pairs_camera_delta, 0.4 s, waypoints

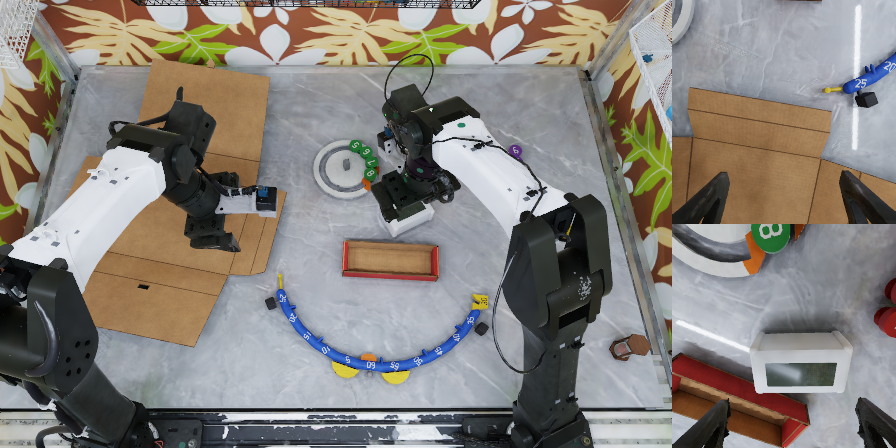R 131 -35 871, -3 40 92, 90 -40 20, 92. L -167 3 815, 34 40 85, -3 91 -41, 75. Camera 854, 0 -41 -91

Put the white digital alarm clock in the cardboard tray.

R: position x=-1 y=-3 z=+8 rotation rx=+0.7 ry=+0.0 rz=-0.8 grip=+1 | L: position x=+0 y=+0 z=+0 grip=+1
